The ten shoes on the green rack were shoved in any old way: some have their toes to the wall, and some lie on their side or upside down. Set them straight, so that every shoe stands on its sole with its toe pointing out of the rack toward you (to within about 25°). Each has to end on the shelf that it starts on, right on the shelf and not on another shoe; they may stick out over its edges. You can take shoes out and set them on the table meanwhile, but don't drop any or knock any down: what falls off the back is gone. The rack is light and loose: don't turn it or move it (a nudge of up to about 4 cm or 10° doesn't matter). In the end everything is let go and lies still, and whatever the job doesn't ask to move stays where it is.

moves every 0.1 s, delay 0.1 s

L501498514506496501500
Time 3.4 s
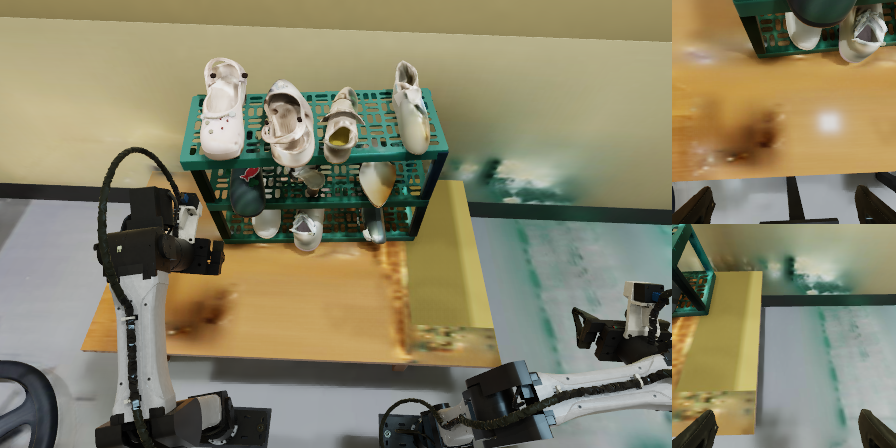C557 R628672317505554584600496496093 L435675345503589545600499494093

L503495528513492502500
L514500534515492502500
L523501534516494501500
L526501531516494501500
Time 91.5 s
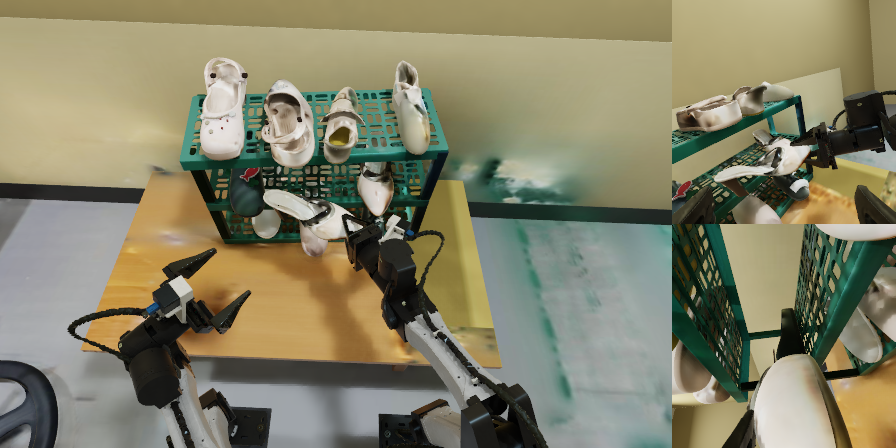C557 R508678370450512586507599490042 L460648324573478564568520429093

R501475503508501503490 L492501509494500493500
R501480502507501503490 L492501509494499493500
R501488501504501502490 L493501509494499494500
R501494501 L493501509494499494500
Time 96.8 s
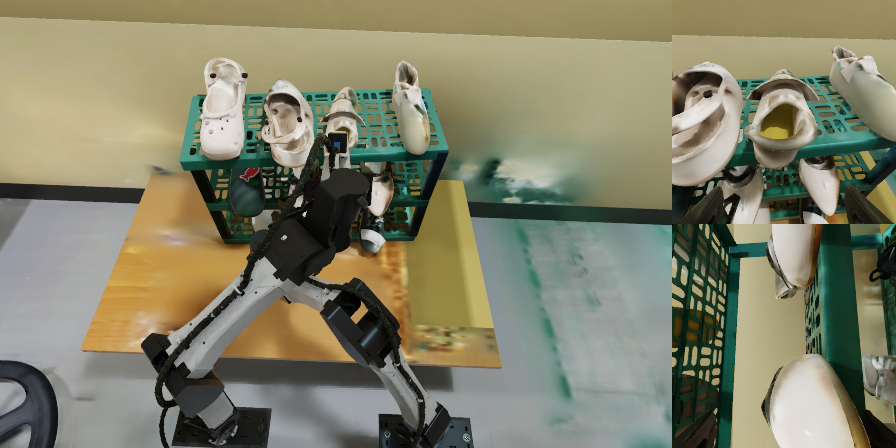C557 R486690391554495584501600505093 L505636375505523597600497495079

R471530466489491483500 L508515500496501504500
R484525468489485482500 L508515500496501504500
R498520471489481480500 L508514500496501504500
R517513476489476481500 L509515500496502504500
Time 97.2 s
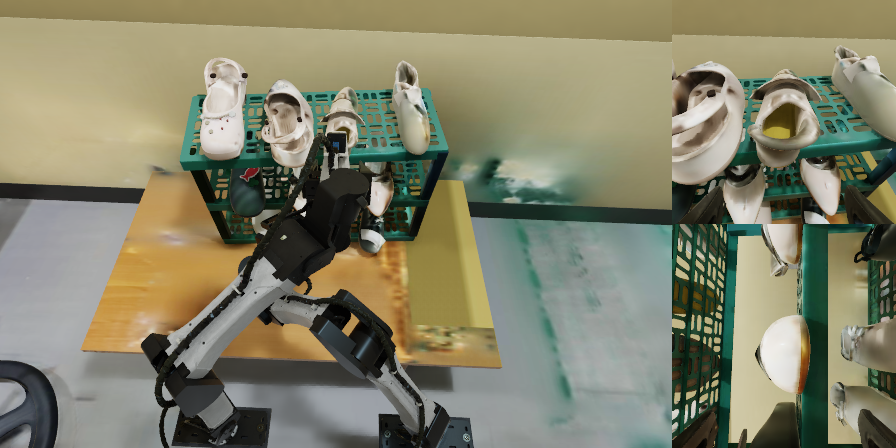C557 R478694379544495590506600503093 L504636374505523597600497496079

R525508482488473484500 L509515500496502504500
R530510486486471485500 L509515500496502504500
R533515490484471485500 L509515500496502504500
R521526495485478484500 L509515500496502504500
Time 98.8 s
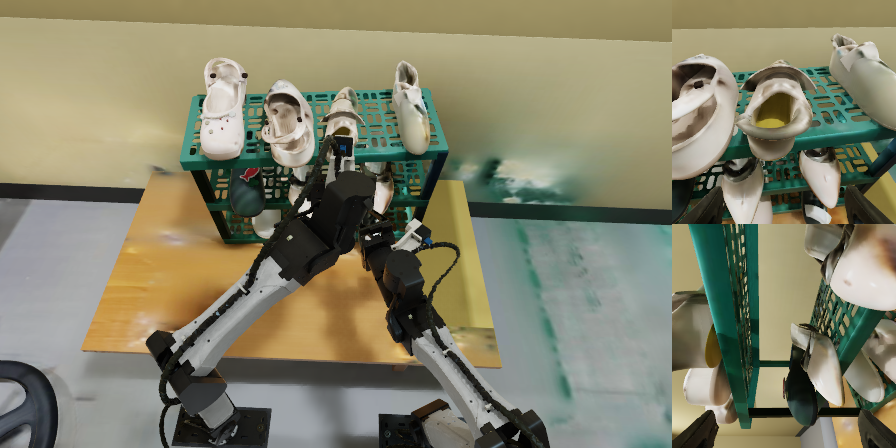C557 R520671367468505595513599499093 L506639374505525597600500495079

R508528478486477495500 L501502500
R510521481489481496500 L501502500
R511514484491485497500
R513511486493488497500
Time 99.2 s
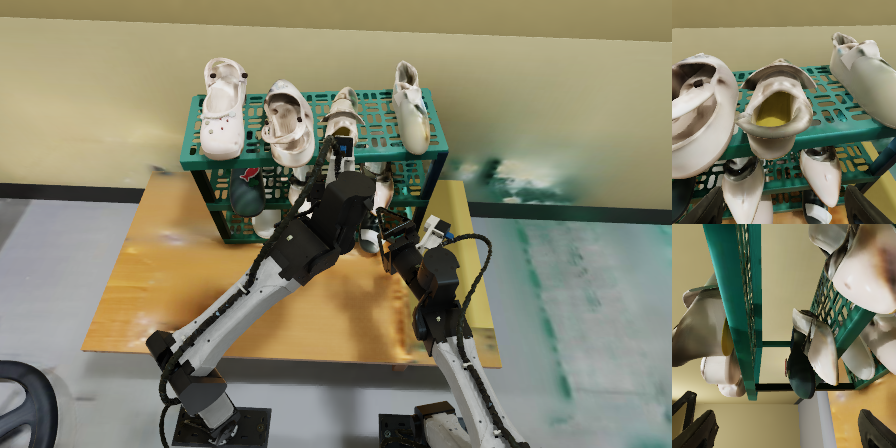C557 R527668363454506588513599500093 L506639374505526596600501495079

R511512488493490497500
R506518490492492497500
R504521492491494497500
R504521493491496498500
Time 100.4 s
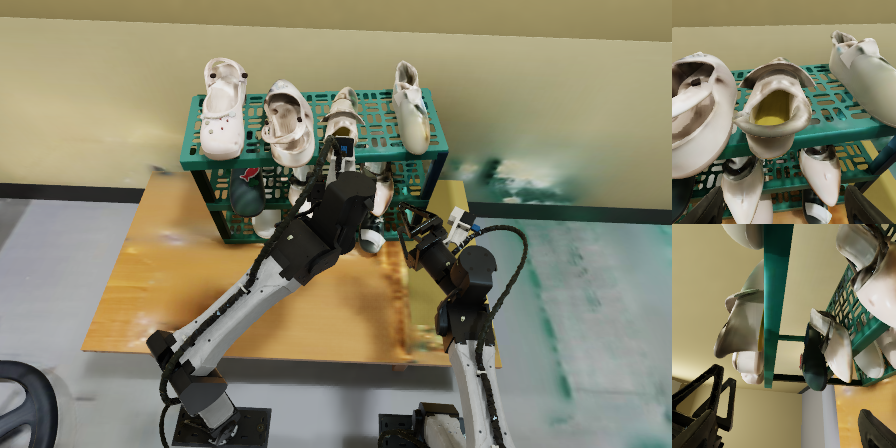C557 R536659360448500585513599508093 L507640374505526596600501494079

R501525498491499498500
R501525498491499498500
R501525498491499498500
R501525498491499498500
R501525498491499498500
R500525498491499498500
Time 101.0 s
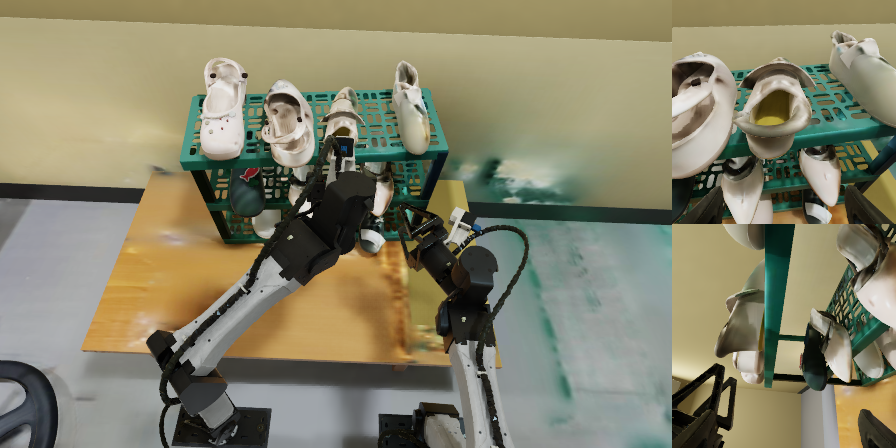C557 R536659360448500585513599508093 L507640374505526596600501494079

R500523499491499499500
R500520499493499500500
R500517500494500500500
R500516500494500500500
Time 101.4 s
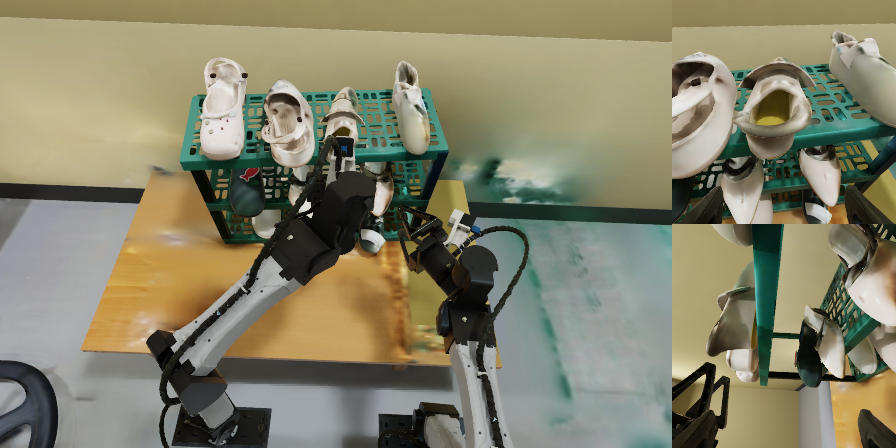C557 R536661360447503585514599505093 L507640374505526596600501494079

R500516500494500500500
R500516500494500500500
R500516500494500500500
R500515500495500500500
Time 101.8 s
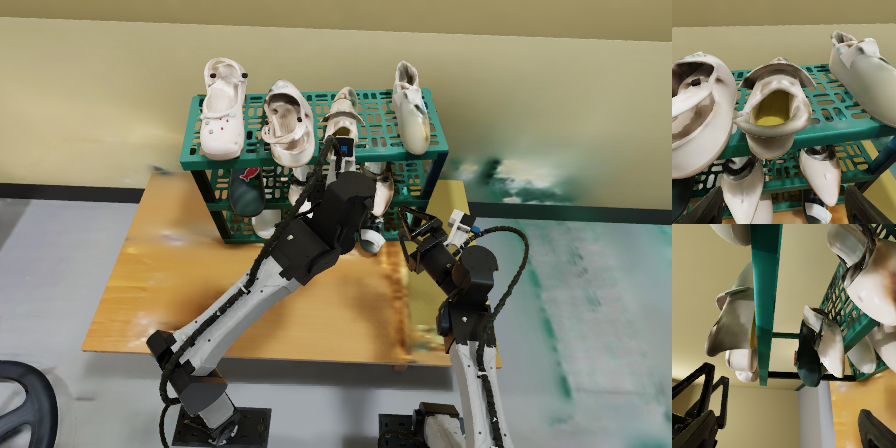C557 R536662360447504585514599505093 L507640374505526596600501494079

R500515500495500500500
R500515500495500500500
R500515500495500500500
R500515500495500500500
R500515500495500500500
R500514500495500500500
R500510500496500500500
R500506500
R500503500
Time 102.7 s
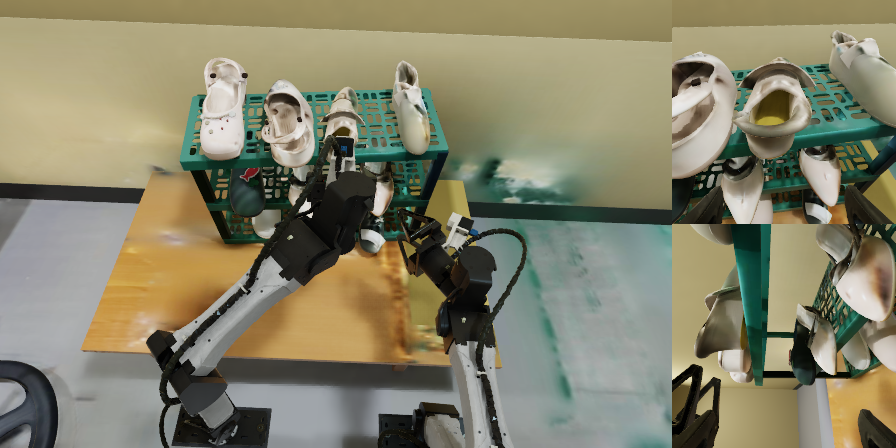C557 R536665360447507585514599501093 L507640374505526596600501494079

R500503500
R500502500
R500502500 L501499506501502499500
R500502500 L502499511502504498500
R500502500 L498499525503503498500
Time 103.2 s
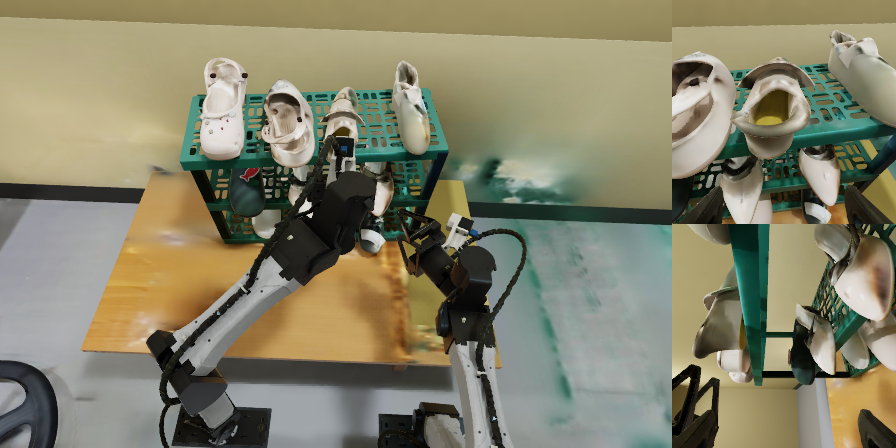C557 R536665360447507585514599501093 L507640374507526596600500493079

R500502500 L492501538503501498500
L491501539503500499500
L495501540503500499500
L498496539505501498500
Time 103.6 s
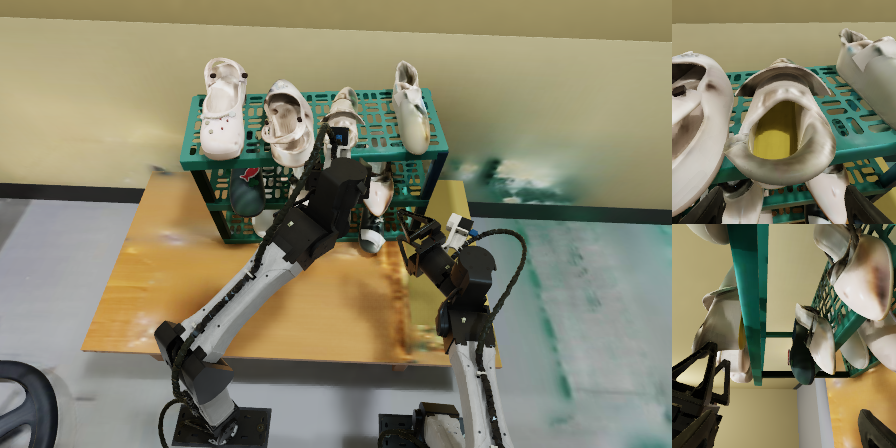C557 R536665360447507585514599501093 L506643384506527596600500493079

L498498534505500498500
L496505529504500499500
L497510520502500500500
L498514515501500500500
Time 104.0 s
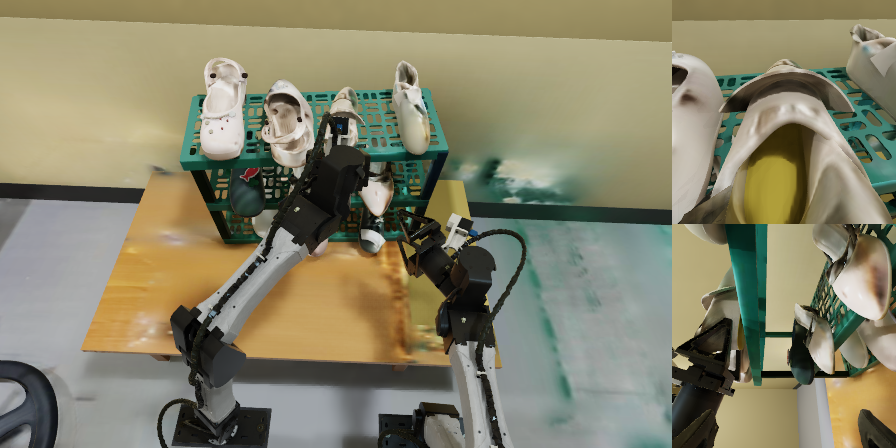C557 R536665360447507584514599500093 L506646394506526596600500494079

L497513511
L497511509500500501500
L496507507500500501460
L496508506499499501460
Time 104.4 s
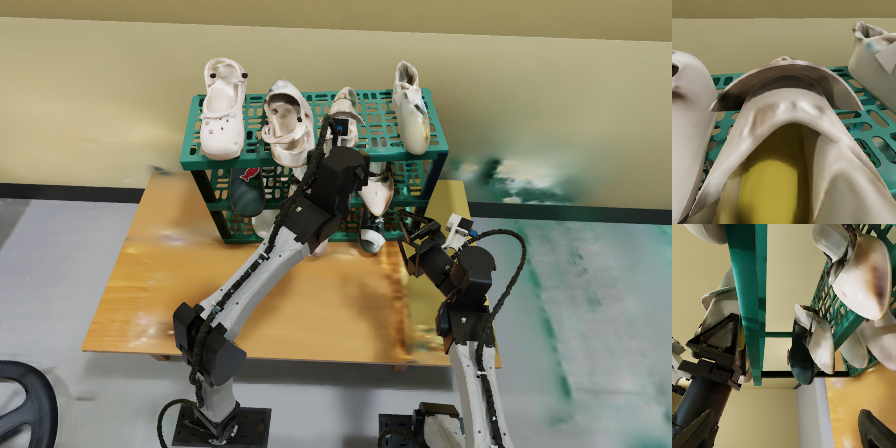C557 R536665360447507584514599500093 L506648396506525597600500494070

L497508506499500501460
L498508505499500501460
L497508505499500501460
L498508505499500501460
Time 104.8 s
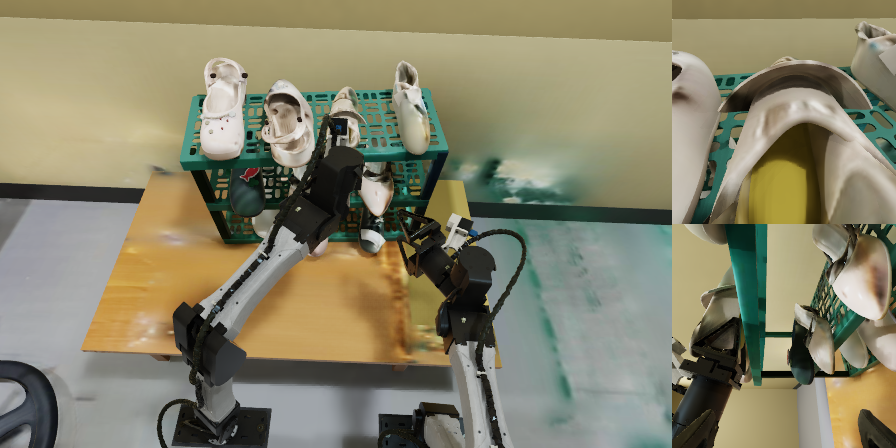C557 R536665360447507584514599500093 L505648396506525597600500494058

L496493502501500499490
L494478500503501498490
L493468498505502497490
L501458491506506497490
L509449484507510497490
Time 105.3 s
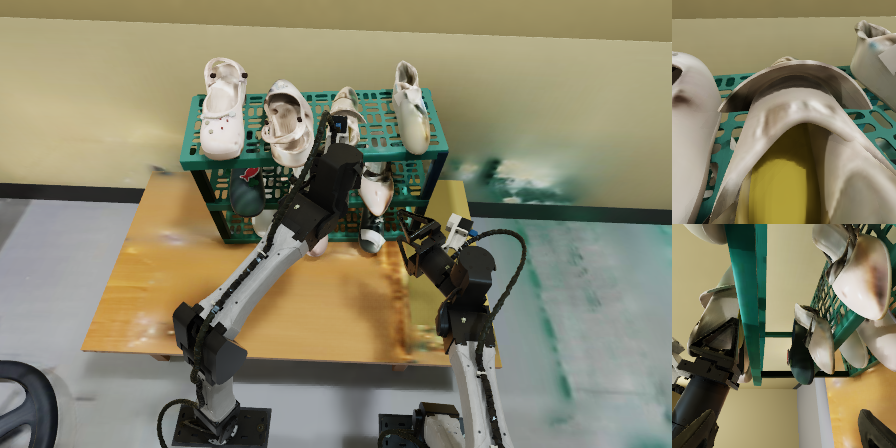C557 R536665360447507584514599500093 L505648396507527596600501493058

L511449485508510496490
L509444478511512495490
L507443471512514494490
L505438463513516494490
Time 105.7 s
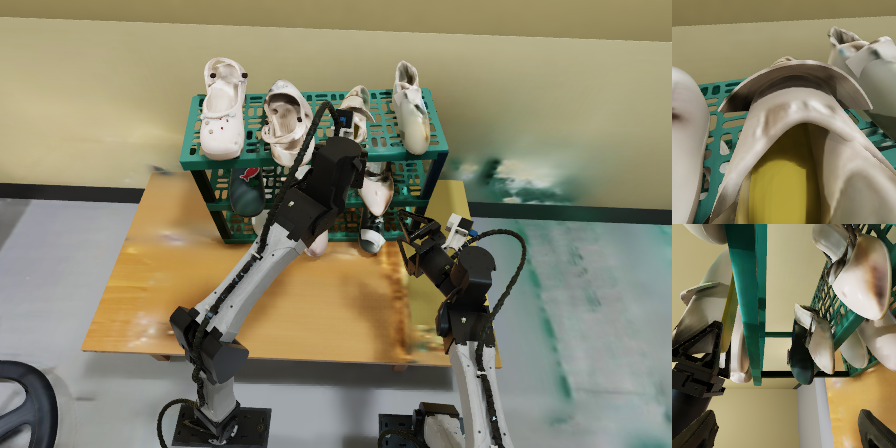C557 R536665360447507584514599500093 L509643392516529594598502482058

L499435466514512493490
L494432470516508491490
L489433466516512491490
L487436459515518493490
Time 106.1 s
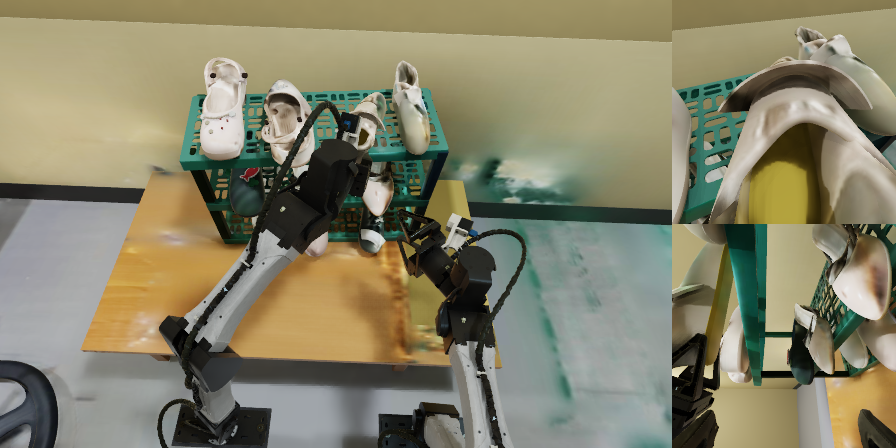C557 R536665360447507584514599500093 L511639385528530591595503470058

L485437451516523494490
L485439461517518493490
L485439462518519493490
L489445463519522494490
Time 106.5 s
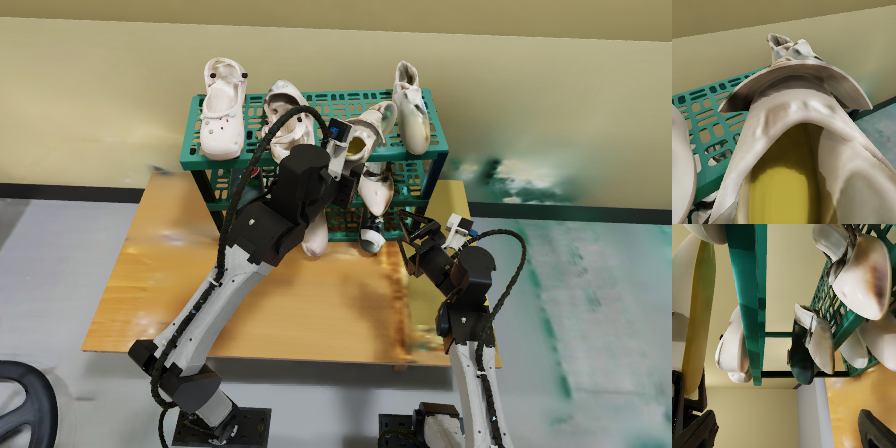C557 R536665360447507584514599500093 L509634375544529585588503453058

L490451460519526495490
R499498496499496501500 L492455458519529496490
R499496492498493502500 L494454457521531495490
R509485490498492504500 L496457458520530496490
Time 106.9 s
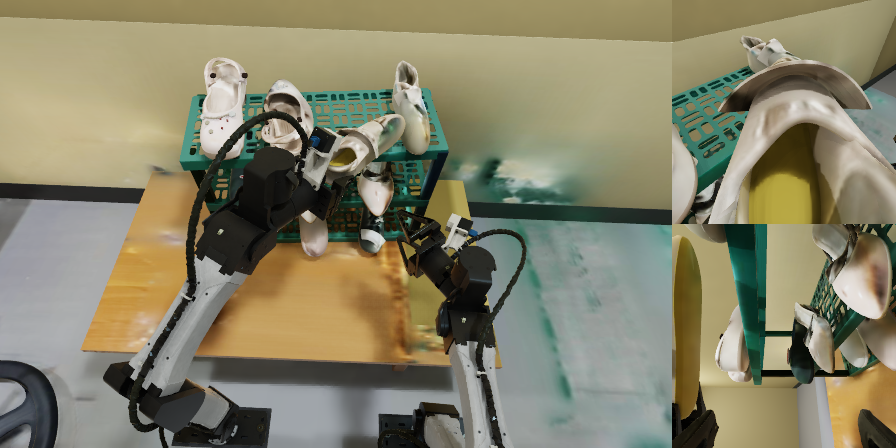C557 R536666359446508584514599500093 L504634367561529574576504435058

R518473489499493505500 L498462460519529496490
R519466489501494505500 L500462465518525496490
R518462489501494505500 L499466466517524496490
R518465488499494506500 L498468467516523496490
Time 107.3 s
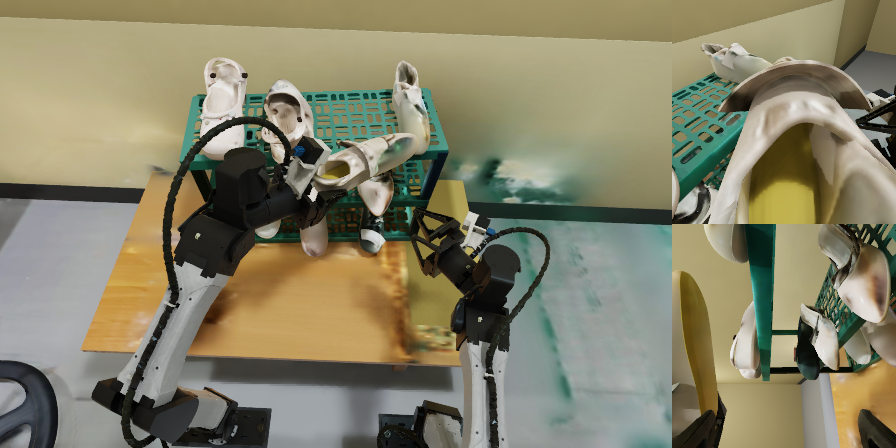C557 R543660357444506583511599501093 L503634361577527559559506420058

R522465489498495507500 L496470466516523496490
R514476492498495506500 L497468470516518496490
R508475489498494505500 L498469469516518496490
R506470485498493505500 L497471468515520496490
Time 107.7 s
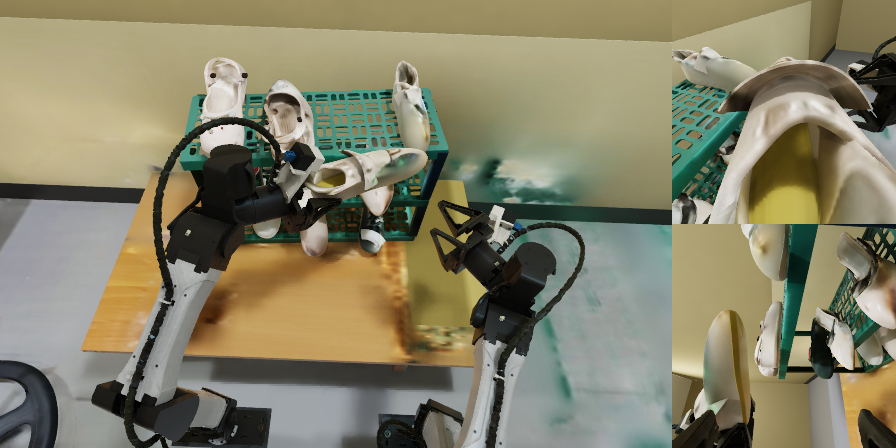C557 R551650354443502582508600503093 L502634357585526546546506411058

R510459482500494504500 L495472468515521496490
R507468486500495503500 L496472472514517495490
R497474481499492502500 L498474474513517495490
R491477477498491502500 L498476475512518495490
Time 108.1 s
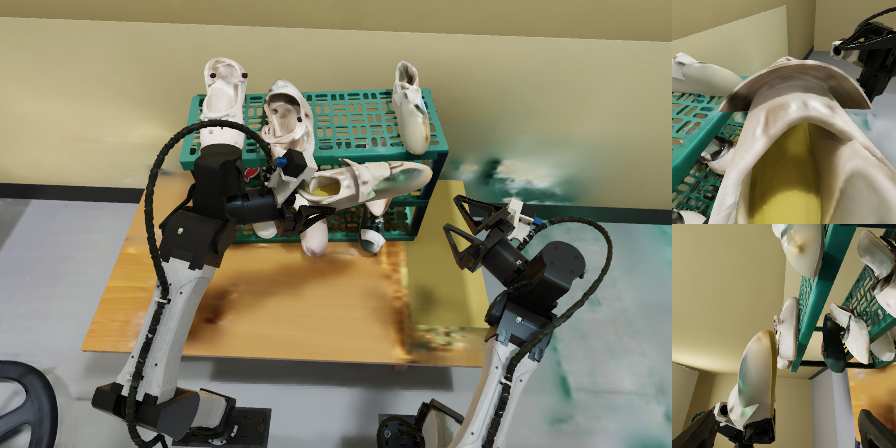C557 R554639349440499580507600507093 L500634352591524534534507406058

R491473473500491502500 L497479477511518495490
R490472473501492501500 L497481480510517495490
R492476474501493500500 L497481480510516494490
R494479477501494499500 L497479481510515494490
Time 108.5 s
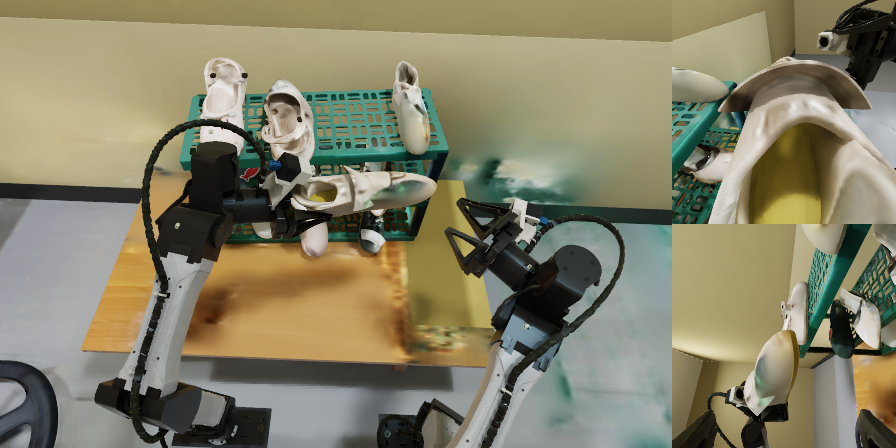C557 R552633343435498576507599509093 L499635350594523524523507403058

R497484481500495499500 L496478481510514493490
R498487484499496500500 L497477481510513494490
R498489487499497500500 L497478482510512494490
R498490488500497500500 L497478482509511494490
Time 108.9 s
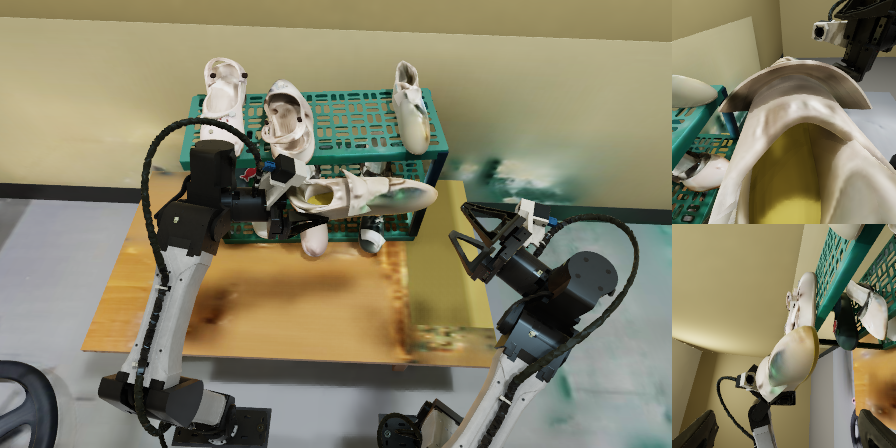C557 R552629338433498574509599511093 L499635349596521517516507401058

R497491490 L497480483509510494490
R499490490500498499500 L497480484508510494490
R501490491 L496480485508511493490
R502491493500499499500 L496480486508510493490
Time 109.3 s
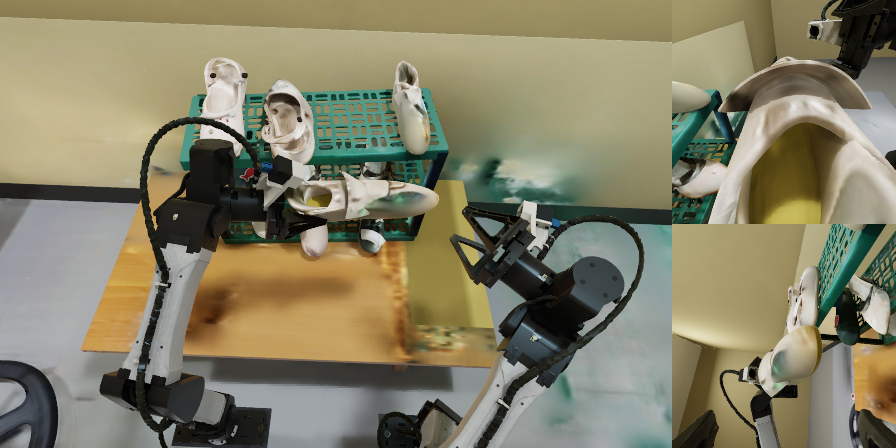C557 R552627335431498572510599512093 L498635348597519513511508401058

R501494496 L497481486508509494490
R501497499 L498480485508508494490
R501497500 L498480485507507495490
R501497500 L498480486507506495490
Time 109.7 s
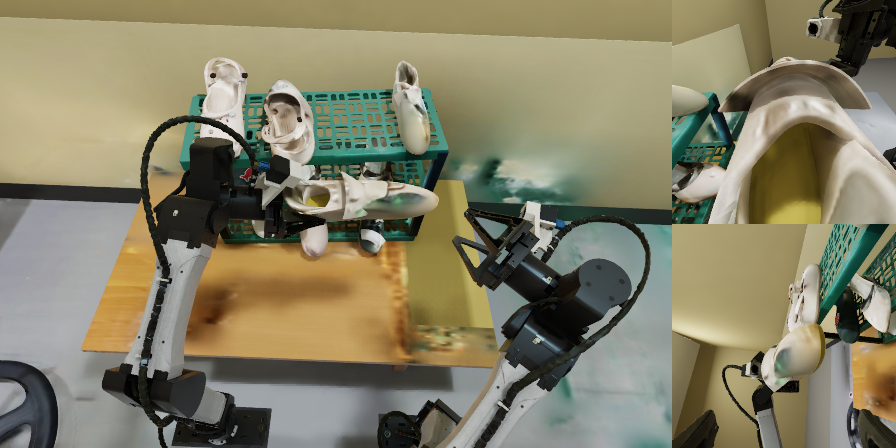C557 R552626333430498572511599513093 L498635348598518510509509401058

R501497500 L498480486507506495490
R501497501 L498481487507506495490
R501497501 L498481487507506495490
R502497501 L498481487507506495490
R502497501 L498481487507506495490
R502497501 L498481487507506495490
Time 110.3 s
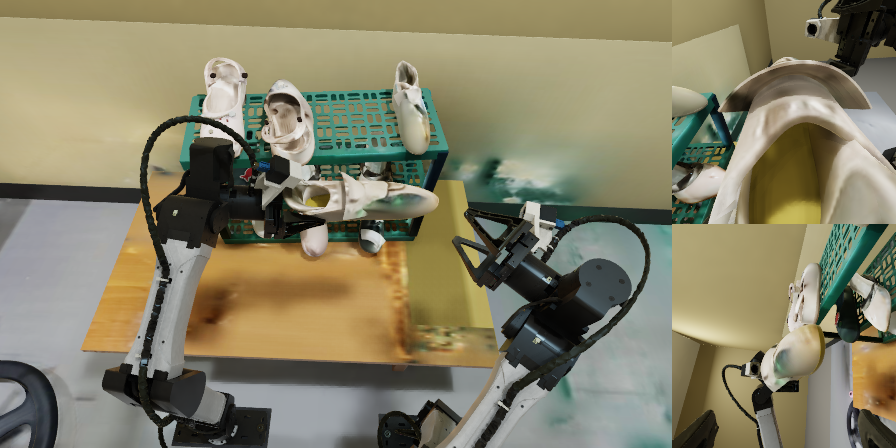C557 R551626333430498572511599513093 L498634348598518510508509401058

R502497501 L498482487506506495490
R502497501 L499485489505505495490
R501497500 L498485489505505496490
R500497500 L498486490505505496490
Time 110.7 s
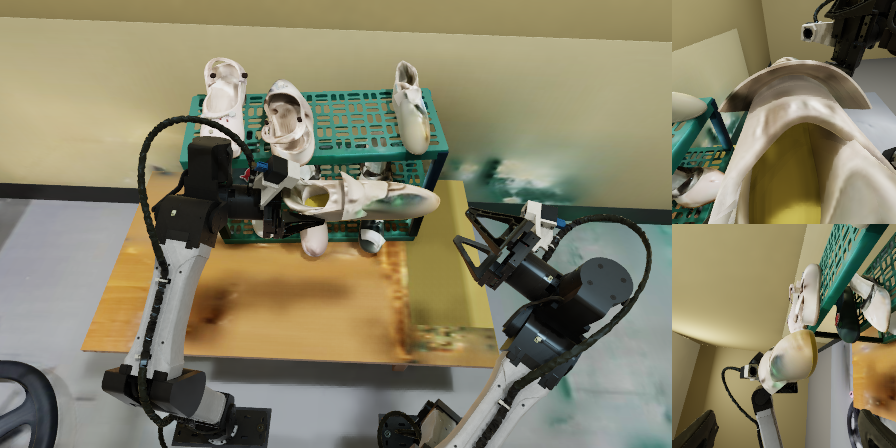C557 R552625333430498572510599512093 L498633347598517509507511401058

R499498499 L498486489505505496490
R500499500 L499487490504504496490
L499488490504504496490
L499488490504504496490
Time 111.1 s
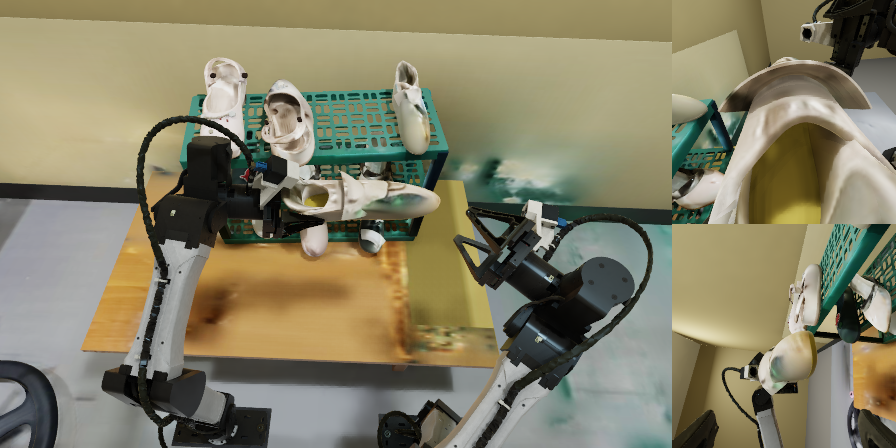C557 R552625333430498572510599512093 L498633347598516509507511401058

L499488490504504496490
L499488490503504496490
L499489490503504496490
L499489490503504496490
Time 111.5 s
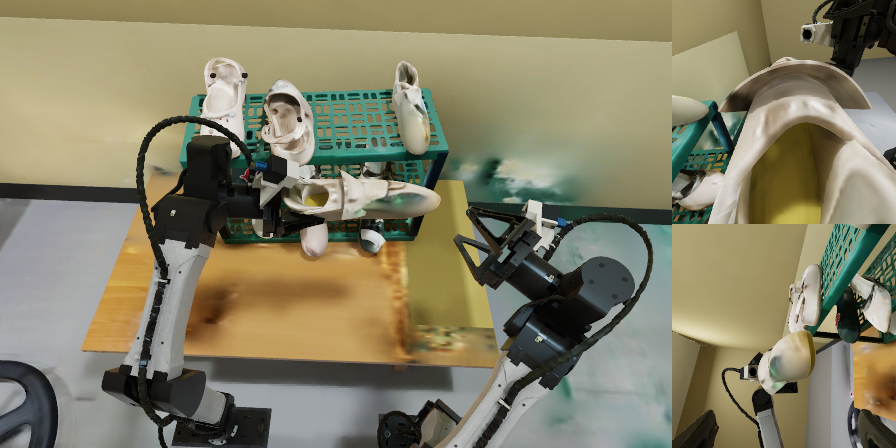C557 R552625333430498572510599512093 L498633347598516509507512401058

L499489490503504496490
L499489489503504496490
L498489489503504497490
L499489489503504497490
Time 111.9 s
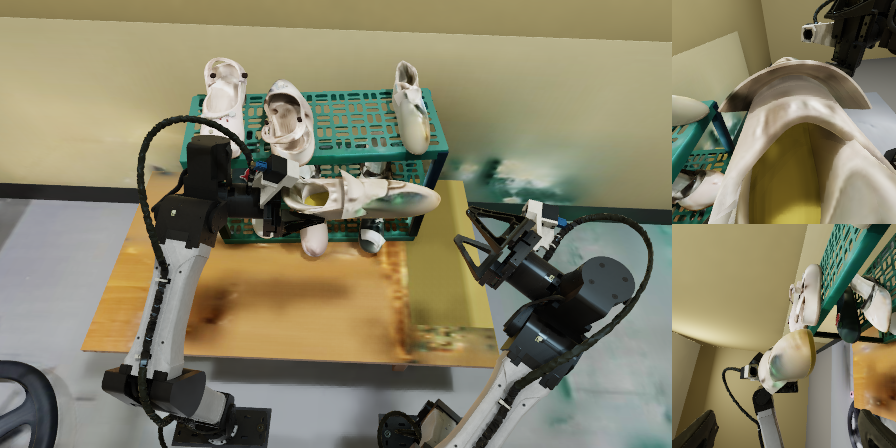C557 R552625333430498572510599512093 L498633347598516509507512401058

L499488488503504497490
L498487489504504496490
L499487489504504496490
L499487489504504496490
L498488489504504496490
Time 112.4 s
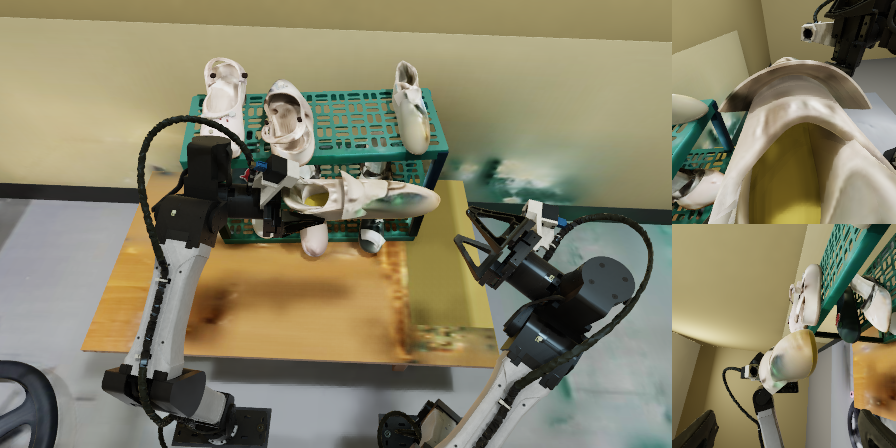C557 R552625333430498572510599512093 L498633347598516509507511401058

L499488489504504496490
L498488489504504497490
L498488488503504497490
L498488488503504497490
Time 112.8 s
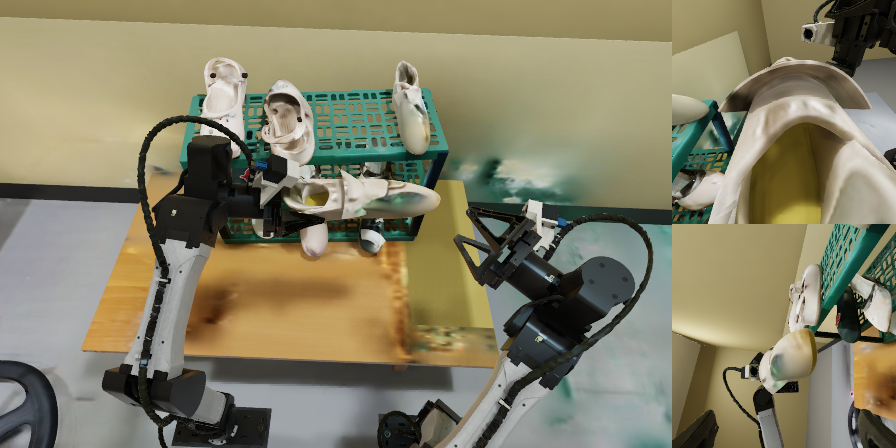C557 R552625333430498572510599512093 L498633347598516509507511401058

L499487489504504496490
L499487489504504496490
L499487489505504496490
L498487489504504496490
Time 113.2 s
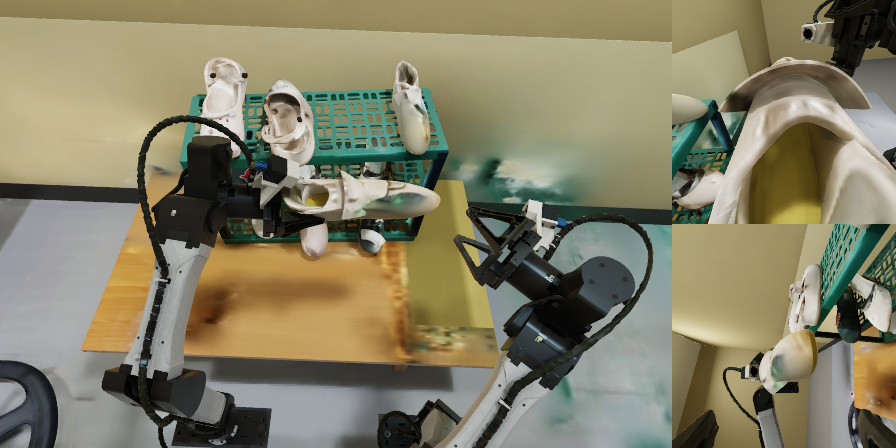C557 R552625333430498572510599512093 L498633347598516509507511401058

L498488489504504496490
L499488489504504496490
L499488489504504496490
L498488488503504497490
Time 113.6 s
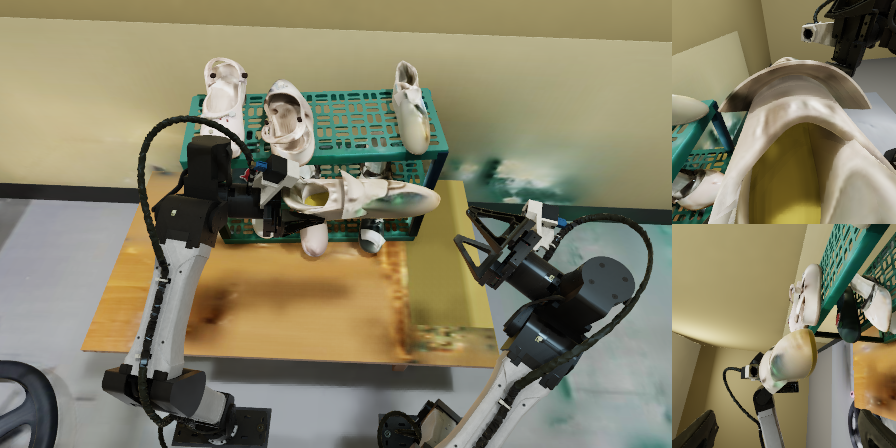C557 R552625333430498572510599512093 L498633347598516509507512401058

L498488488503504497490
L498487488503504497490
L499487488504504496490
L499486489505504496490
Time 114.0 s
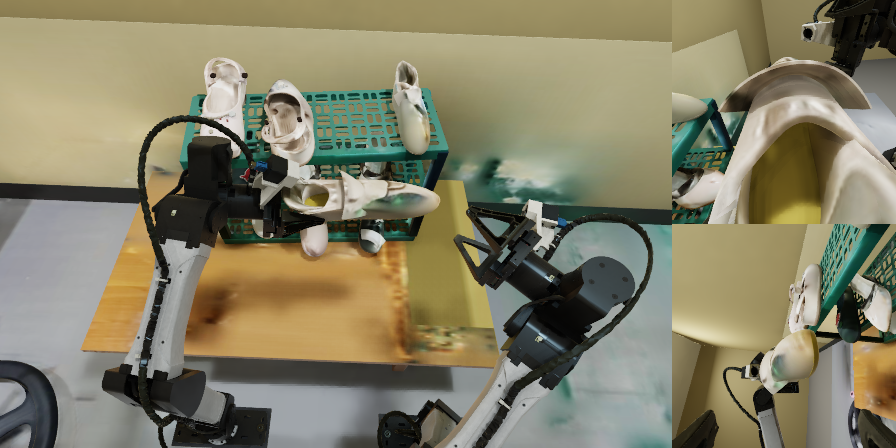C557 R552625333430498572510599512093 L498633347598516509507511401058

L499487489505504496490
L498487489504504496490
L498488489504504496490
L498488488504504497490
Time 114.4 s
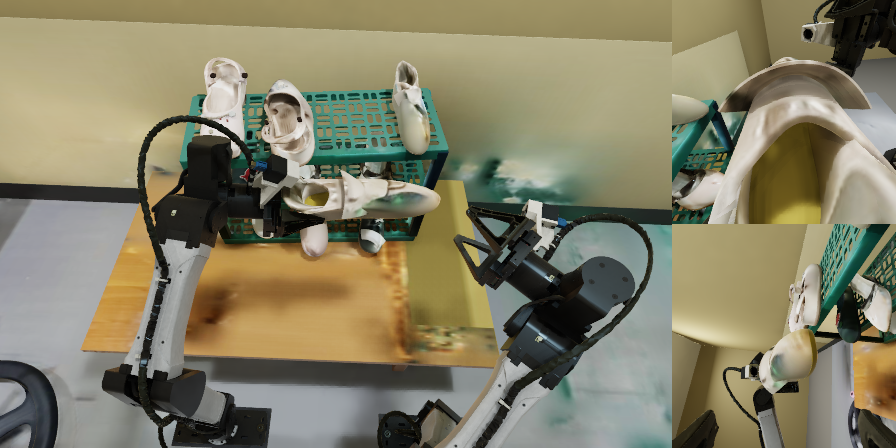C557 R552625333430498572510599512093 L498633347598516509507512401058

R497499506502497499488 L499490489503504497490
R495498512504494497488 L500492490502504497490
R488501523503489499492 L500492492502504497490
R482504531501486500500 L500493493501504497490
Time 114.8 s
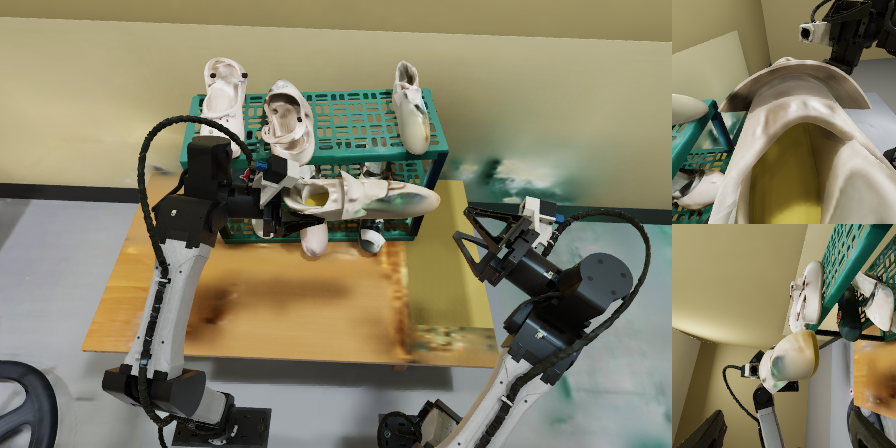C557 R551625335427498569510599513081 L498633347598516509507511401058

R484505529500489501500 L500493493501504497490
R483504525500493501500 L500493493501503498490
R479501517501496500500 L500493494502503498490
R475497512502496499500 L500493494502503498490
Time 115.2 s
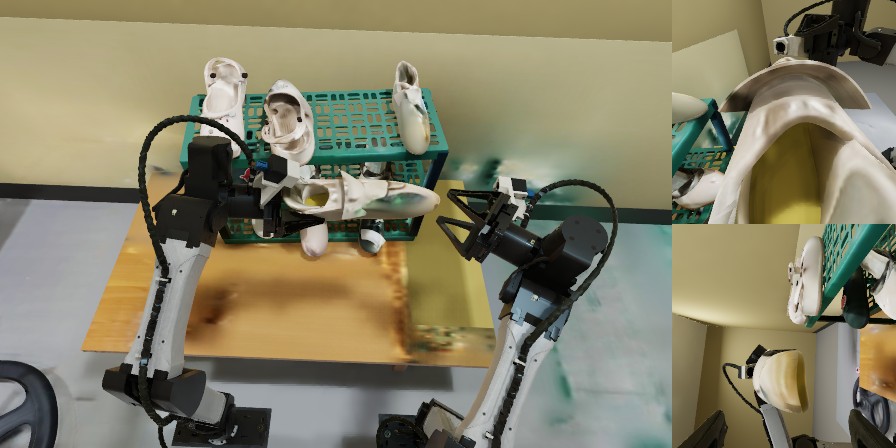C557 R546628345418498557504600509081 L498633347598516509507510401058

R485498510 L500491494503503497490
R489501510502500499500 L500491493503503497490
R490502510501500499500 L500491493504503498490
R488502509 L500491493504503498490
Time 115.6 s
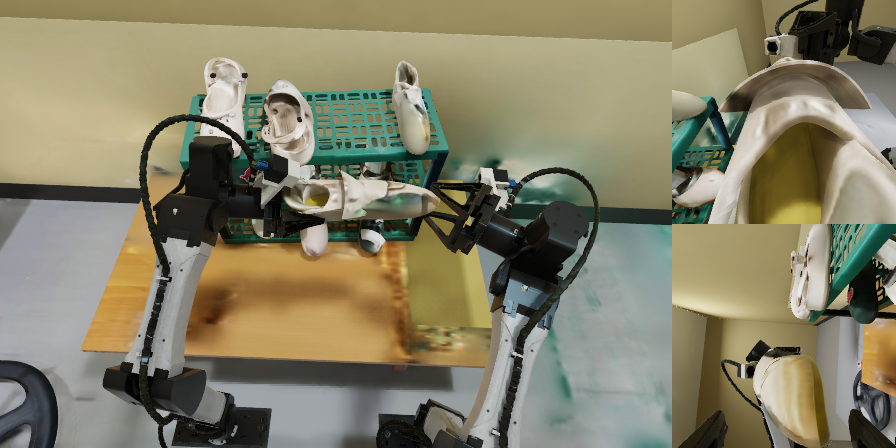C557 R540628347415498553504599510081 L498634348598517509507509401058

R490501508502499499500 L500491494503502498490
R491500506 L499491494503502498490
R491500504502499499500 L499491494504502498490
R490498503503499498500 L499491495504502498490
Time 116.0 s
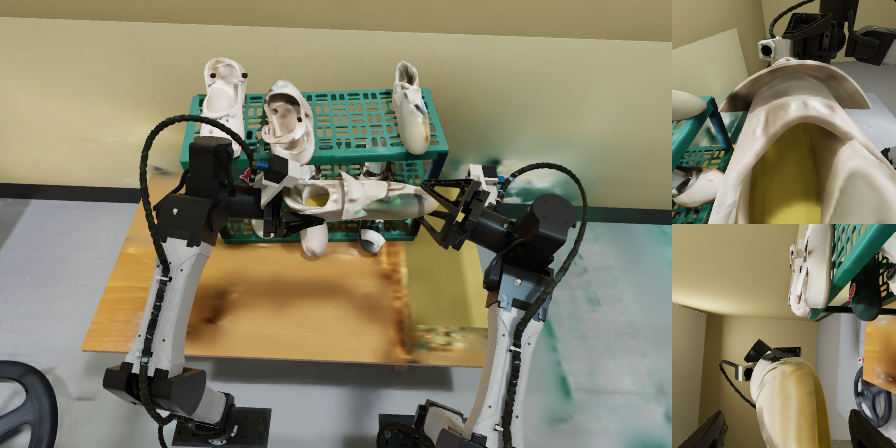C557 R537628349414499551504600509081 L498634348598517509507509401058

R493498503503499498500 L499491495504502498490
R494499503503500499500 L499491495504502498490
R495501504 L499491496504501498490
R496502504502500499460 L499491496504501498490
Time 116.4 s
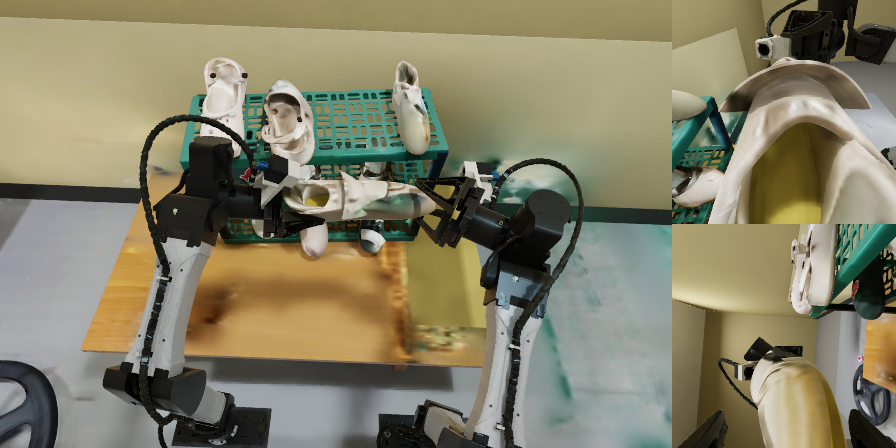C557 R535627349413499550504599510081 L498634348598517509507509401058

R497502503501500499460 L499492496504501498490
R499502503501501499460 L499492496504501498490
R499500502503501499460 L499494495
R498500502503501499460 L499494495
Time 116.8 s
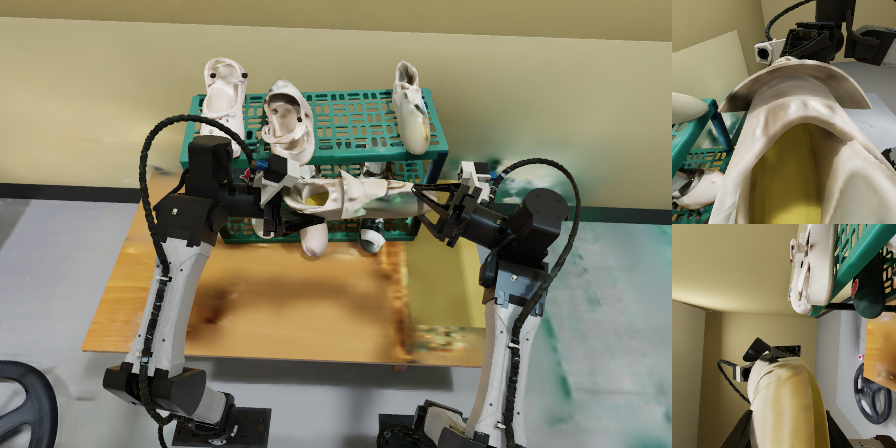C557 R534628349413499549504600509043 L498633348598516509507511401058

R498500502503501499460 L499494495
R498500502503501499490 L499494495
R499500502503501499490 L499494495
R499500502503501499490 L499494495
R498500502503500499490 L499494495
R498500501 L499494494
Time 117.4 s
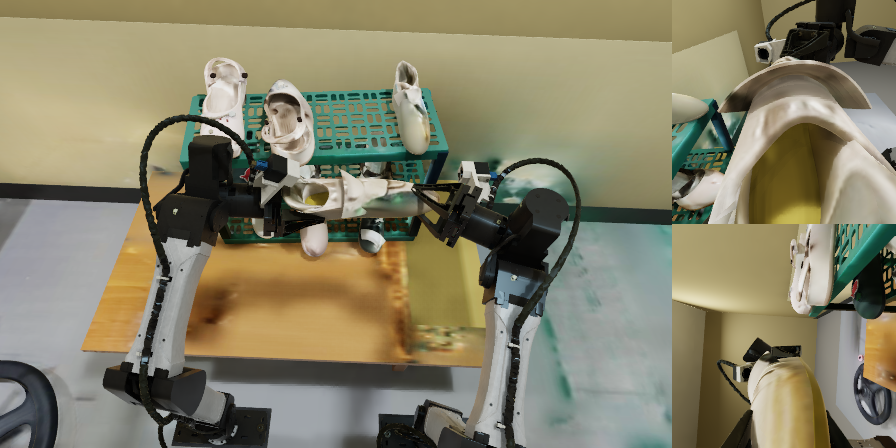C557 R534628349413499550504600509043 L498633348598516509507511401058

R499501501 L499494494
R499501501 L500494495
R499501502 L500494495
R499501502 L500495495
R499501501 L500495495
R499501502 L500494495
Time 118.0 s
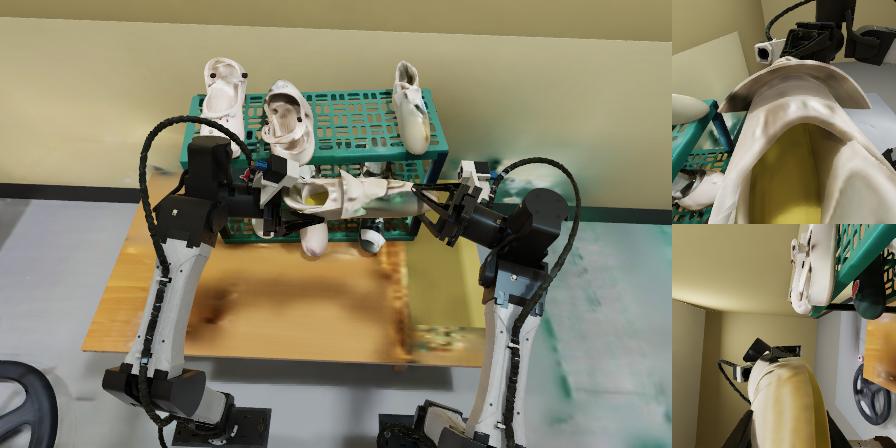C557 R534627349413499550504599510042 L498633348598515509507512401058

R499501502 L500495495
R499501501 L500495495
R499501501 L500495495
R499501502 L500494495
R499501502 L500494495
R499501502 L500495495
R499501502 L500495495
R499501501 L500494495
R499501501 L500495495
R499502501 L500495495
R499502501 L500495495
R499502502 L500495495
R499502502 L500495495
R499502501 L500495495
R499502501 L500495495500501500537
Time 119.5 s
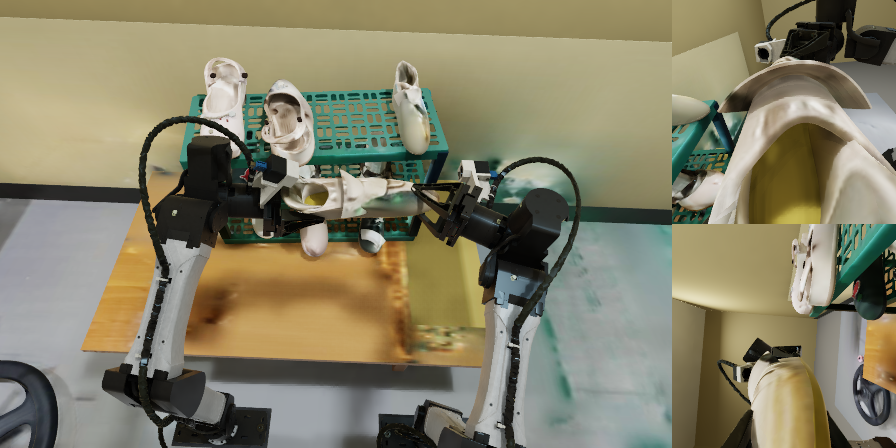C557 R534627349413499550504599510042 L498633348598515509507512401058

R499502502 L500495495500501500537
R499502502501501499460 L500496496500501500531
R500501501501501499461 L500504501
R500499499501501500461 L500511507496499502500
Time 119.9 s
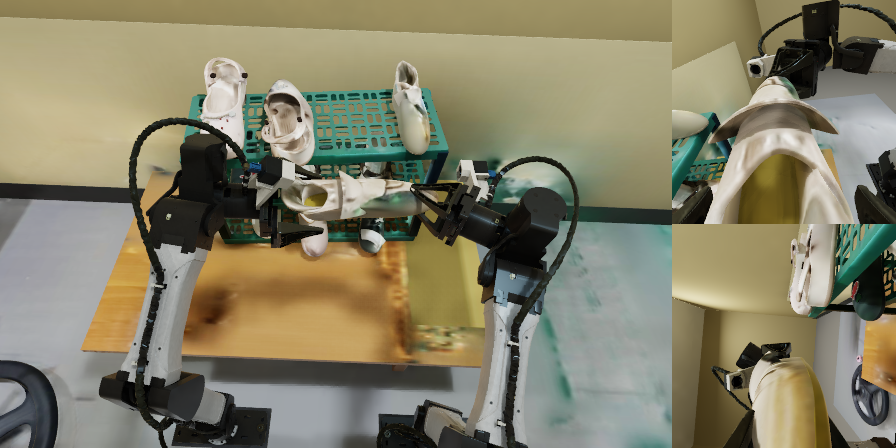C557 R534628350413499549505599510041 L497629344599513507505517401093

R500498498 L500514511495498502500
R500498498 L500514511495498502500
R500497498 L489522510491497503500
R499495497 L477531508487497503500
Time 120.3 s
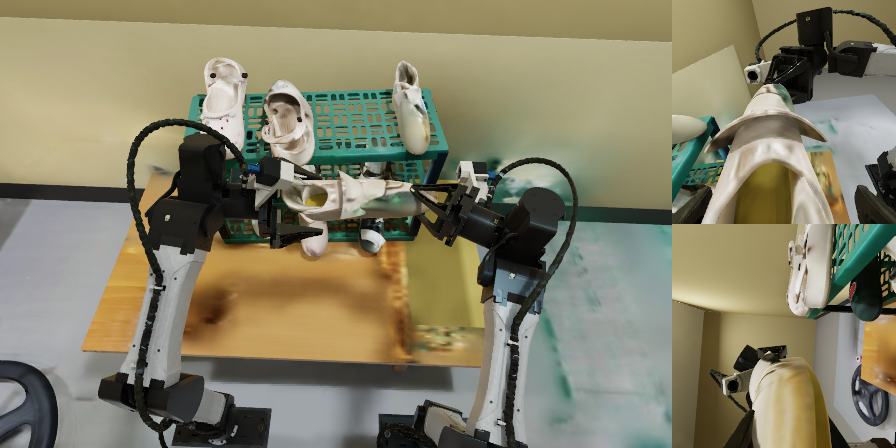C557 R534629350413499550505599510041 L497628344599512506504517402093

R499495497 L464531510486493503500
R499495497 L458527511487491502500
R499495497 L466523511488492501500
R499495497 L470524510489489506500
